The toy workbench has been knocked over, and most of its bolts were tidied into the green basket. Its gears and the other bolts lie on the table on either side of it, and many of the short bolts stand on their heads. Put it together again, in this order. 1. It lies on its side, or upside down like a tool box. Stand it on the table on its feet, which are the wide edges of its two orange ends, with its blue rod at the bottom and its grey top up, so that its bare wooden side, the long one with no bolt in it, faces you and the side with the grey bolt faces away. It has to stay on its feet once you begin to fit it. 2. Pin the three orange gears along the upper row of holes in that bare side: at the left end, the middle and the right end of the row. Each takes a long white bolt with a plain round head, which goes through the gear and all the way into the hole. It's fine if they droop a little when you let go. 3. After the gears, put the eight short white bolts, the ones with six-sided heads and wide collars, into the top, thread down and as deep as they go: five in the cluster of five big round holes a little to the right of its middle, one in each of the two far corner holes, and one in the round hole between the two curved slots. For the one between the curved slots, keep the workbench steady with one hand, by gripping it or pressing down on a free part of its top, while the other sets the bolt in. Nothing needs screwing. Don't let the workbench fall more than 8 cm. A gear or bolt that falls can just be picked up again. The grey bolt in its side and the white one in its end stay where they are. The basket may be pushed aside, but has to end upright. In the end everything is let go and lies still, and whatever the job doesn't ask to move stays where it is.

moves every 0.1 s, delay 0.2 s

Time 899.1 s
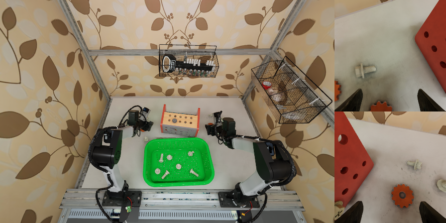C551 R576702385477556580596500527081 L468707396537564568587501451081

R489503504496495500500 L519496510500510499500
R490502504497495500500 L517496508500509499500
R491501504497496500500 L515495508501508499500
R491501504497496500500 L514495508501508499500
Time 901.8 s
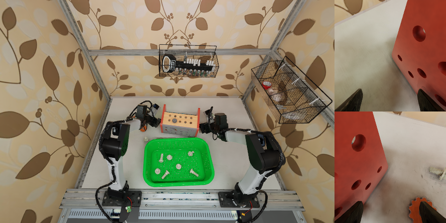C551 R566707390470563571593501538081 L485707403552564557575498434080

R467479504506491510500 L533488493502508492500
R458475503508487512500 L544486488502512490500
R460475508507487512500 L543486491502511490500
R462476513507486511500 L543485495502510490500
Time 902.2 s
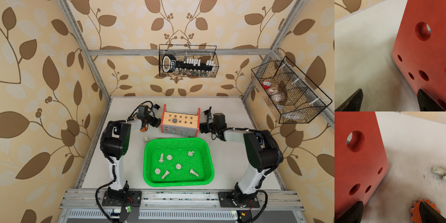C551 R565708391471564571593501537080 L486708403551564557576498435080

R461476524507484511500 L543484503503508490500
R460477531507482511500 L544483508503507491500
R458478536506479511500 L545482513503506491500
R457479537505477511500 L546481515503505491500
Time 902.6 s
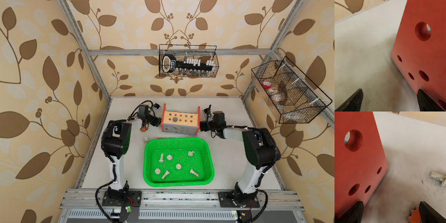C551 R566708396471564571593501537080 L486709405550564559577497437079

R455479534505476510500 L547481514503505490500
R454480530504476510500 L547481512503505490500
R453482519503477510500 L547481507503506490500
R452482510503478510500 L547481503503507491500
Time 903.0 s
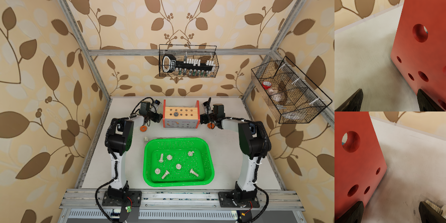C551 R566708411466563570591501542079 L486708414546563563581499442079

R452483499503480510500 L547481497503509491500
R452483493502481510500 L547481494503510491500
R466486494502487508500 L532485496503506494500
R480489497502492506500 L518488500503502496500
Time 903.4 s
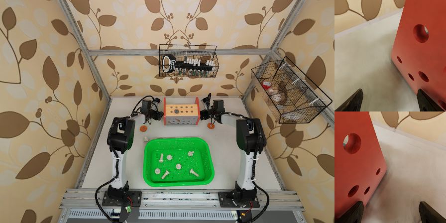C551 R567708418464563569589501546079 L486708418543563565584498445079

R490491500502495504500 L508491504503499498500
R496492502502497503500 L502492505503497499500
R502490499502497502500 L495490503503497500500
R507489497502498502500 L490488501503497500500
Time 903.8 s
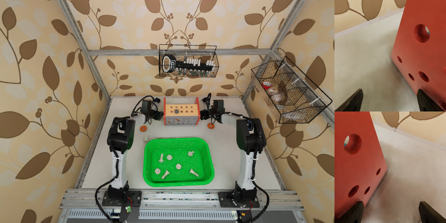C551 R567708418463563568588501547079 L486708418543563565584498446079

R511488495 L485487499503497500500
R512487494 L483487498502497500500
R514487493 L482486497502497500500
R513487492 L482483497503497500500
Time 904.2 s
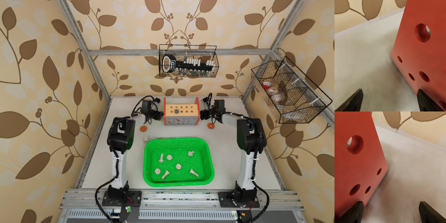C551 R567707418461562568587502549080 L486709418543563565584498446079

R511485491502501500500 L484481495503498500500
R510483491 L486479495504498500500
R510482492 L486477496504498500500
R510482494 L487478496504498500500
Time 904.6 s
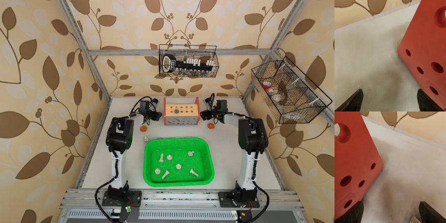C551 R570708417461563567587502549080 L482710417541564565585498448079

R509485494 L490480497504499500500
R506487494 L492482497503499500500
R504488494 L494484497503499500500
R503487494 L494484497503499500500
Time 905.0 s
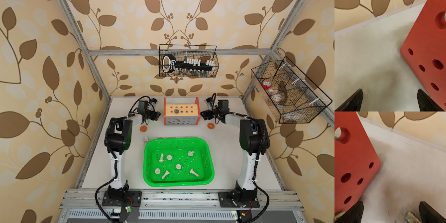C551 R572706417462562568588501548080 L480708417541564565586498448079

R503487494 L494483497503499500500
R503488496 L494484499503499500500
R503492498 L496489500
R502498499 L498497500
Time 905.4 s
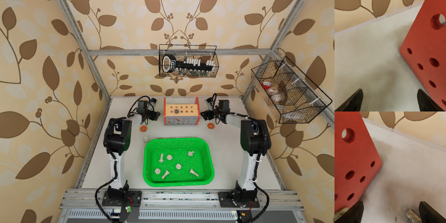C551 R572704416461562569588501548080 L479706416540563566586499449079

R501503499 L500504499
R499503499 L500505499
R499503499 L500504500
R499502500 L500503500
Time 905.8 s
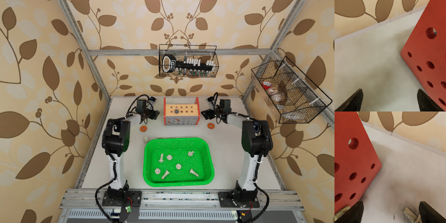C551 R573702416461561569588501548080 L479703416540562567586500449079

R500502500 L500502501
L500502501
L500502501
L500502501
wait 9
R497491489502498498470 L500495494498498501500
R494481478504496496470 L499488487497496501500
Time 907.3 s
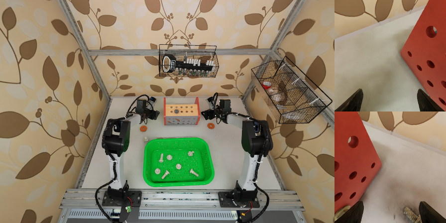C551 R573703415461561569588501548080 L479703416540562567586500449079

R492471469506495494484 L498482481495494502500
R493464479508496495500 L498479481496494501500
R491459480510495494500 L498471480496494501500
R493465476509496493500 L496470478496493501500
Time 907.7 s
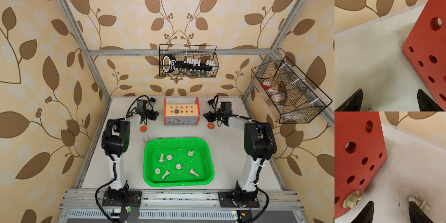C551 R573701408461562568586498551050 L478704414537565566587500451079

R494469468507496492500 L494472474494492501500
R496474477506497493500 L495479478494493501500
R495472478507496493500 L495480477494492501500
R495474474507496492500 L494481475493492501500
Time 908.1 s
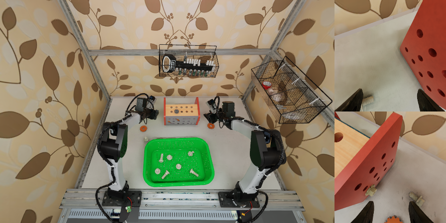C551 R570690400460558571583490555050 L477696410533567567590500456079

R494474466507495490500 L493476472492491501500
R495477475506496492500 L495477477494493500500
R492478479510495490500 L494471474494491501500
R489483479512493487500 L493467470493489502500
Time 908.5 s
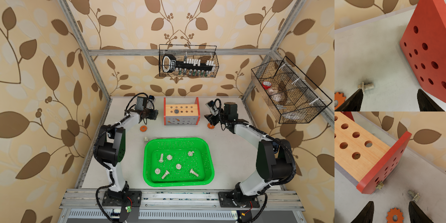C551 R568682392460556573578480559050 L476692404528572564592500461079

R484493482514491484500 L492459465492488502500
R483492491519490483500 L490451464492487502500
R483495502522491482500 L488451463492486502500
R483498506523491482500 L487457460490485503500
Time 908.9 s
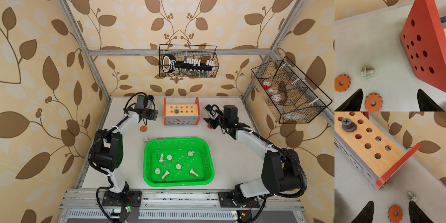C551 R563678385459554574569466564050 L475685397521577561595500468079

R482496509524492482500 L489474466491489502500
R482496511525492483500 L491486474493492502500
R481500512525493483500 L491495482495494501500
R481503512524493483500 L494495488497496501500
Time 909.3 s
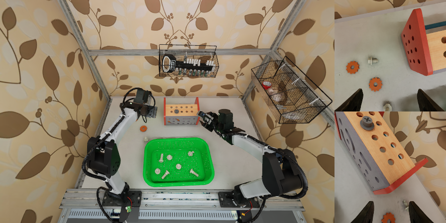C551 R557680384458547577554444563050 L474673390514580558597500477079

R480501511525493483500 L495492491499497500500
R480498511526494483500 L496491493
R479497511527494483500 L497490494
R479498510527495484500 L498490496
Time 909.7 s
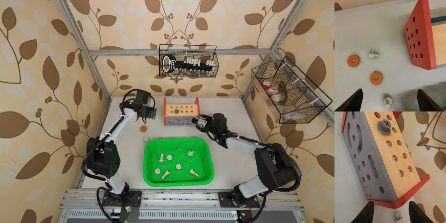C551 R550684385456540581536426556050 L472674387512583555598500479079

R481497510526496485500 L499493499
R484495509524497487500 L500498501
R487492508522498490500
R492490507517500494500 L501502501
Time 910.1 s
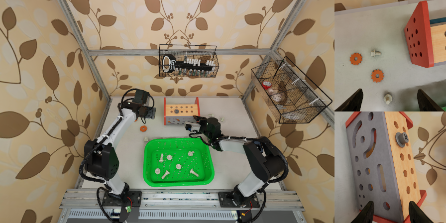C551 R543688386454531583517411543050 L471672386511582556598500481079

R493491505514501495500 L501502501
R494493505513501496500 L501502501
R493496504512501496500 L501502501
R493500504511501495500 L501502501
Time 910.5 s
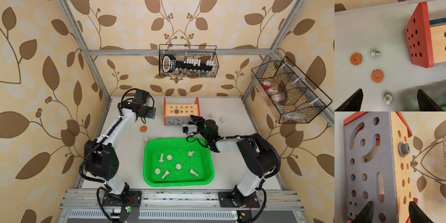C551 R539687387453523585508405530050 L471671386511582556598500481079

R492499503511501495500 L501502501
R493498503510501496500 L501502501
R496496503508501498500 L501502501
R499495503506502500500
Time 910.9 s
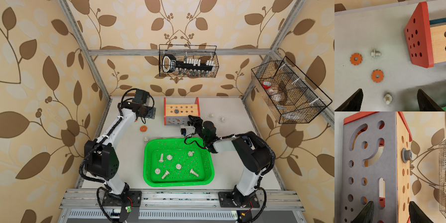C551 R536688387453520586502403523050 L471671386511582556598500481079

R501494503505502501500 L501502501
R501496503504502501500
R501497502503502501500
R501498502503502501500
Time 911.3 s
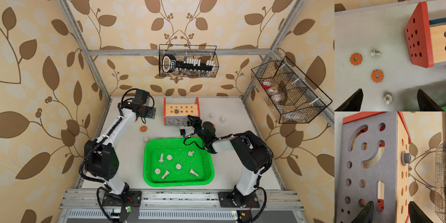C551 R536688387452517586500402519050 L471671386511582556598500481079

R501499502502502501500
hold
hold
hold
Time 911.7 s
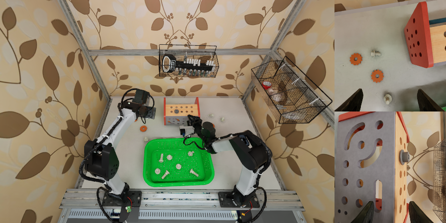C551 R536687388453515587500401517050 L471671386511582556598500481079

hold
hold
hold
hold
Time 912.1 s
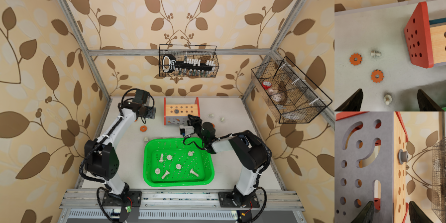C551 R536687388454514588501401516050 L472672386511582556598500481079

hold
R497501504
R494500510
R494499510
R492495513
R492494513
R492496513
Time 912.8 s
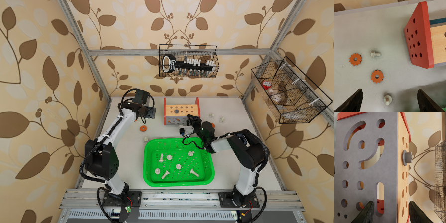C551 R535688389454515587500401517050 L472672386511582556598500481079

R495498510
R496498509
R495497510
R494497512
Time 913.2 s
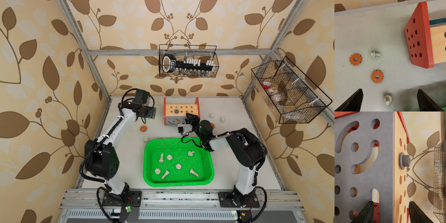C551 R533688392454514587501401516050 L472672386511582556598500481079

R494497512500501500500
R496498509
R497498507
R498497505
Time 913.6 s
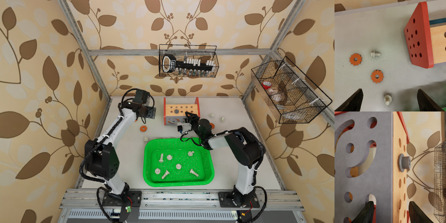C551 R532688394454514588501401516050 L472672386511582556598500481079

R498497505
R498497505
R498497505
R498498504
hold
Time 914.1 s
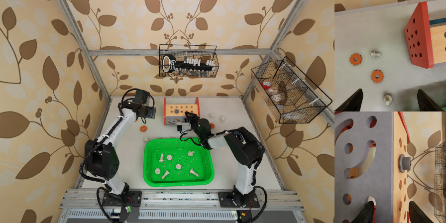C551 R532687395454514588501401516050 L472672386511582556598500481079

hold
hold
hold
hold
